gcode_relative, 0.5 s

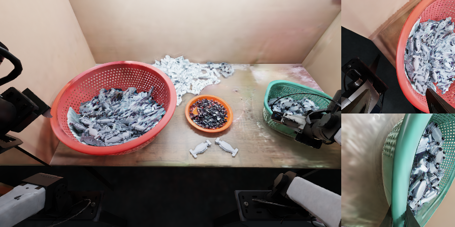R 224 -457 86, 52 -32 -79, 69 -38 61, 13. L 125 313 253, 34 10 -94, 76 -61 21, 78. Camera -80 -4 568, 61 0 -79, 0 -100 0

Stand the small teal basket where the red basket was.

T1 G91 G1 X-0.6 Y0.2 Z-1.1 A0.1 B0.2 C0.0 S64.8
T2 G91 G1 X0.0 Y0.0 Z0.0 A0.0 B0.0 C0.0 S78.5
